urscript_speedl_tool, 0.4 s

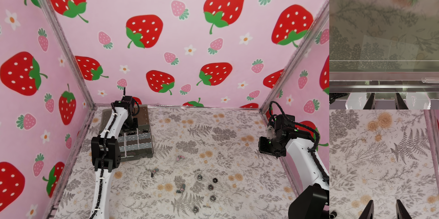R 460 729 398, 9 95 31, 96 0 -28, 31. L -199 845 583, -1 99 11, 99 0 16, 27. Camera 890, 0 75 67, 100 0 0

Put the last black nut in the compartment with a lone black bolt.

speedl(in_tool([0.000, 0.000, 0.000, 0.00, 0.00, 0.00]), a=5) # right
rq_move(171) # right
speedl(in_tool([0.012, -0.001, -0.062, -0.05, 0.13, 0.01]), a=5) # left
rq_move(185) # left
